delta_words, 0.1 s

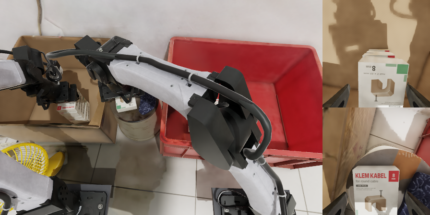R -124 506 290, -7 96 27, 98 1 22, 84. L -361 579 310, -4 96 26, 99 0 15, 83. Camera 730, 0 90 43, 100 0 0

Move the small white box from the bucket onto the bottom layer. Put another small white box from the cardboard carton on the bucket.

R right 3 down 14 near 5 tipnear 2 tipright 2 open 1 L right 3 down 7 near 5 tipnear 1 cw 1 tipright 1 open 1
